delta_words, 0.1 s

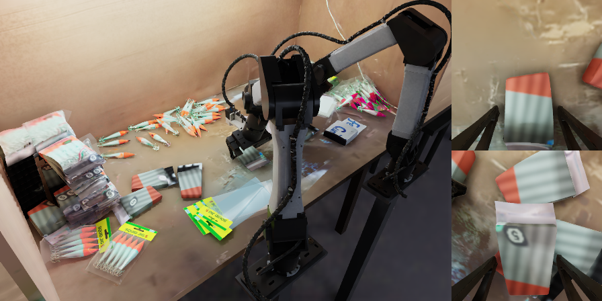R 213 671 909, -32 95 6, 20 1 98, 89. L 55 686 811, -19 94 27, 80 0 59, 88. Camera 705, 0 65 76, 100 1 0

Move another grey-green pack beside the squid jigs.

R left 2 up 2 away 2 tipaway 1 tipleft 1 close 37 L left 2 up 10 near 1 tipaway 0 open 1
